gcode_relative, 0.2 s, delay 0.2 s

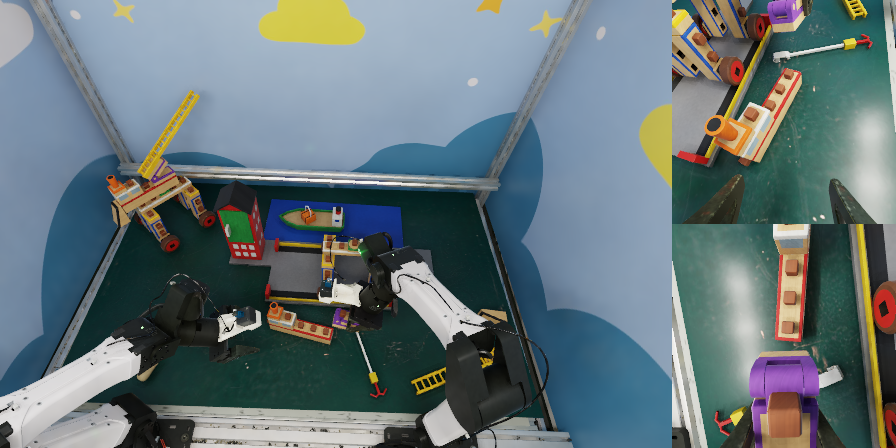R 234 -130 108, -10 39 -91, 98 -13 -16, 31. L 191 91 110, 23 -75 -63, -97 -22 -10, 61. Camera -115 -76 901, 62 -1 -78, 3 -100 3

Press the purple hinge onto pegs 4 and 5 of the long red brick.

T1 G91 G1 X1.8 Y7.6 Z-8.7 A0.5 B0.4 C-0.3 S0.0
T2 G91 G1 X-0.2 Y0.3 Z-0.5 A0.0 B0.0 C0.0 S61.9
